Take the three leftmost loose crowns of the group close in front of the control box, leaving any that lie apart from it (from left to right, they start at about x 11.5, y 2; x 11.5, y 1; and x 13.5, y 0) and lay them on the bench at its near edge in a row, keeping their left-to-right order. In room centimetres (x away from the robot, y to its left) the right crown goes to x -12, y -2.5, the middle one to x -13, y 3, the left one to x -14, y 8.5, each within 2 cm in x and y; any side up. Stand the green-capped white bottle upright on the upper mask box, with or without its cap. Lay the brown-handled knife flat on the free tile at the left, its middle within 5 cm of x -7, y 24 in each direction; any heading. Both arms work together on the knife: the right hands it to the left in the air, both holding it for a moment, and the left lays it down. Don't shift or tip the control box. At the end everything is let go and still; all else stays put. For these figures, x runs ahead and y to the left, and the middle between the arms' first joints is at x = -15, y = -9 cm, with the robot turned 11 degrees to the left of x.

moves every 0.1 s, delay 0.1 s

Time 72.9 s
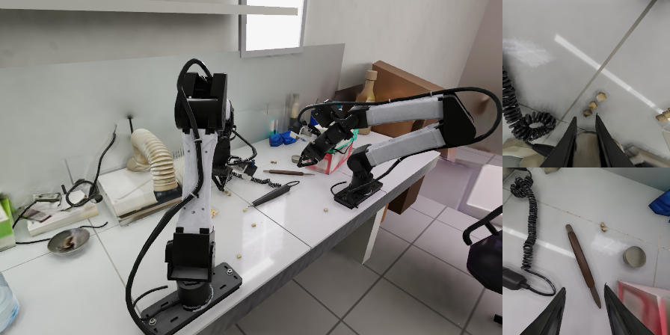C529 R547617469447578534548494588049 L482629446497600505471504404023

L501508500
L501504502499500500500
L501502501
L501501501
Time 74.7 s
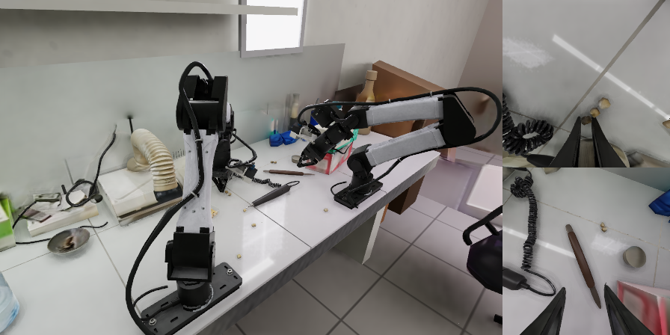C529 R547617469447578534548494588049 L482631446497600503471502404013

L507462494506494500490
L513454487507487500490
L519456477506481500490
L525466467503478500490
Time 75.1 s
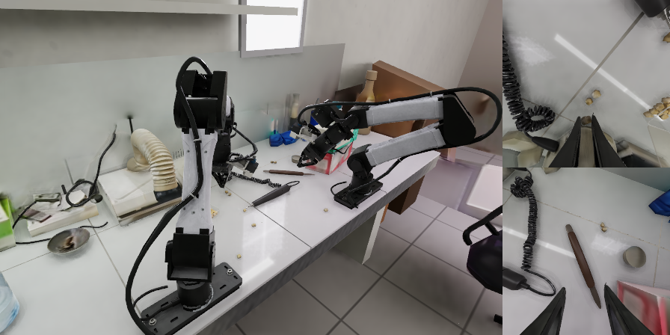C529 R547617469447578534548494588049 L484622443497600506479505402013

L521479470501481500490
L520486469501480501490
L520490466501478501490
L519490469502481501490
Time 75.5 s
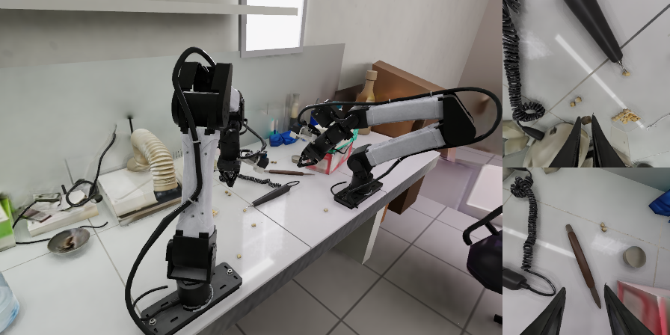C529 R547617469447578534548494588049 L491619433496600502497502400013

L520490469503480501490
L520492468503478501490
L519493470503480501490
L520494470503478501490
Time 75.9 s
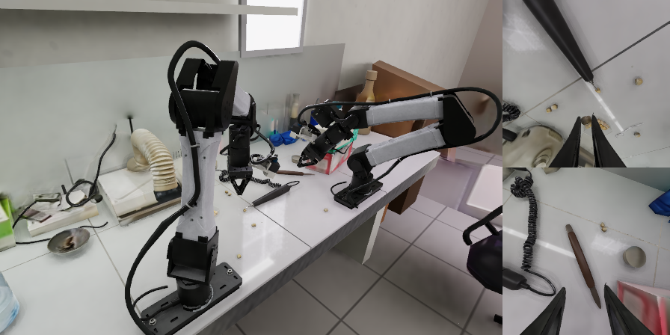C529 R547617469447578534548494588049 L498618423495600500515501401013

L520495468503477501490
L518495470503479501490
L519495470503478501490
L520495468503477501490
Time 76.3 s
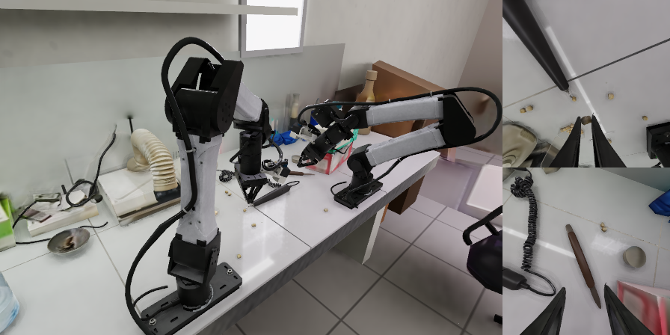C529 R547617469447578534548494588049 L505618413494600498532500405013

L518496470503479501490
L518498470503478501490
L519500469503476500490
L516501472503479500490
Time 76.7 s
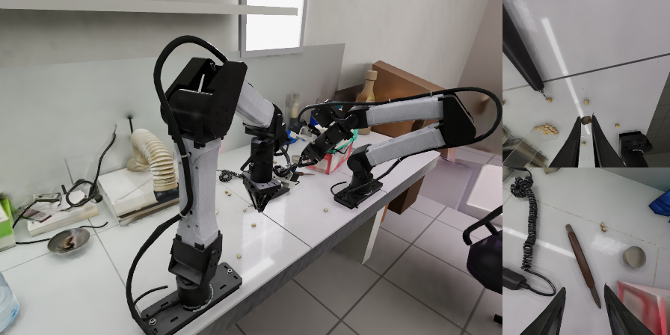C529 R547617469447578534548494588049 L512619403493600496549500413013

L512507477503484500490
L509512482503489500490
L507515483502493500490
L505513485502495500490
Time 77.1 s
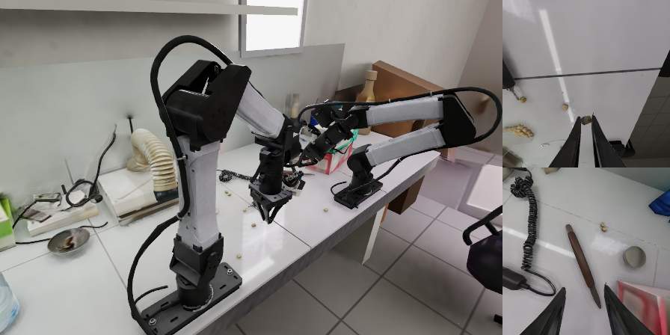C529 R547617469447578534548494588049 L516623397493600497559501419013

L504511487502496500490
L502510490
L501509493
L499509494
